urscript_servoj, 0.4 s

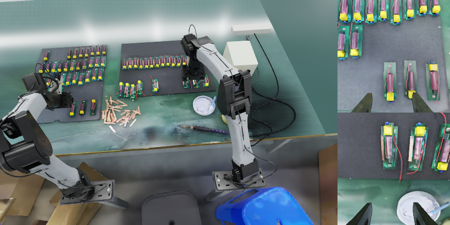R joints 18 133 124 -74 0 18, 458 -163 100, 11 3 -99, 0 -100 -3, 55. L joints 21 97 63 -25 11 18, 395 425 101, 54 0 -84, 0 -100 0, 54. Camera -134 -18 870, 48 -3 -87, -8 -100 -1
servoj([0.3132, 2.3289, 2.1628, -1.2877, 0.0068, 0.3106]) # right
rq_move(103) # right
servoj([0.3651, 1.6857, 1.0919, -0.4331, 0.1933, 0.3091]) # left
rq_move(107) # left

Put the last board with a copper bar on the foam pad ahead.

halt
